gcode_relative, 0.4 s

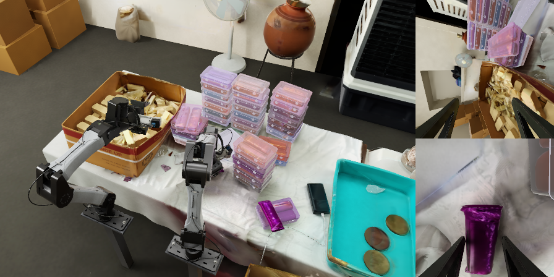R 383 -106 29, 17 -2 -98, -53 -85 -8, 62. L 335 160 319, 92 -11 -39, -40 -12 -91, 88. Camera -462 -466 1200, 63 28 -72, 41 -91 0

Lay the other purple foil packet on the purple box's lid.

T1 G91 G1 X0.3 Y0.2 Z-0.1 A0.2 B-0.1 C0.0 S43.4
T2 G91 G1 X0.0 Y0.0 Z0.0 A0.0 B0.1 C0.0 S87.9
